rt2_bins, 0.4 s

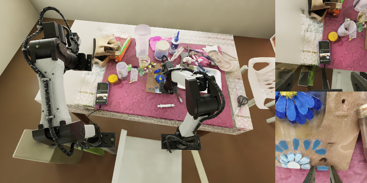R 297 -165 17, 8 1 -100, -5 -100 -2, 23. L 272 265 319, 46 -2 -89, -1 -100 2, 94. Camera -125 -1 847, 46 1 -89, 3 -100 0

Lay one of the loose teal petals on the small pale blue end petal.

0 128 128 128 128 128 128 216 128 128 128 128 128 128 0
